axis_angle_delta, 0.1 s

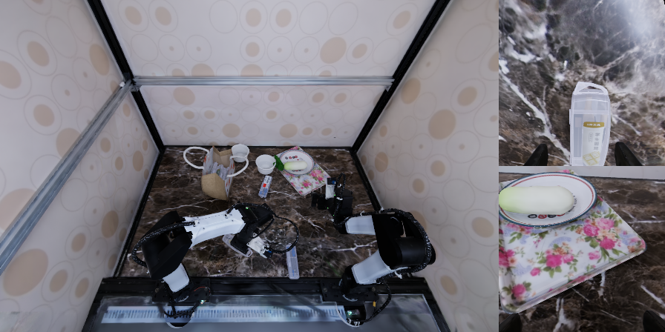R 386 -283 70, 87 5 -50, 6 -100 1, 95. L 153 78 63, 1 0 -100, -84 54 0, 50. Camera -132 73 892, 64 -1 -77, -1 -100 1

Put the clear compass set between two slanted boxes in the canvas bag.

right position: 0.0 0.0 0.0
left position: -0.2 0.2 -0.1; rotation: 0.82 0.57 0.06 1.0; gripper: 4.9
